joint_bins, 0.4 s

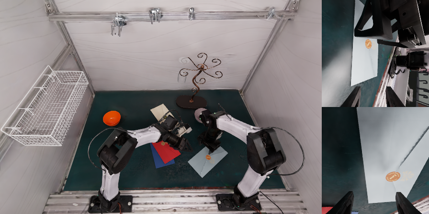R joints 21 102 68 -63 -7 74, 257 -187 49, -15 7 -99, -79 -60 7, 63. L joints -42 111 70 -16 51 -19, 233 -85 88, -28 -79 -54, -48 -38 79, 34. Camera -122 63 883, 64 0 -77, -1 -100 -1

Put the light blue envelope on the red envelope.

129 134 116 145 129 129 176 129 133 134 127 128 131 100
